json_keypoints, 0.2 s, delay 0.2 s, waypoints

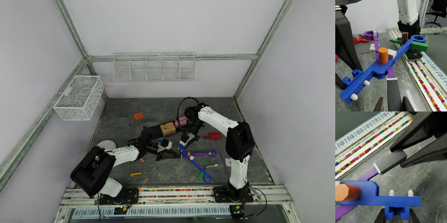R 226 -49 149, -52 43 -74, 64 76 0, 26. L 172 12 148, -23 -95 -22, -97 22 5, 23. Camera -114 58 871, 64 -2 -77, -2 -100 1
{"right": {"points": [288.2, -100.3, 238.1, 211.4, -66.1, 149.5, 241.1, -30.9, 149.3]}, "left": {"points": [199.5, 126.0, 174.8, 151.7, 16.9, 149.2, 193.3, 7.5, 147.1]}}

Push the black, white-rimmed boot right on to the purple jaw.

{"right": {"points": [287.8, -100.7, 237.5, 214.7, -61.8, 149.0, 236.8, -35.8, 148.7]}, "left": {"points": [195.8, 127.2, 179.7, 149.6, 17.4, 154.1, 190.5, 8.4, 153.2]}}
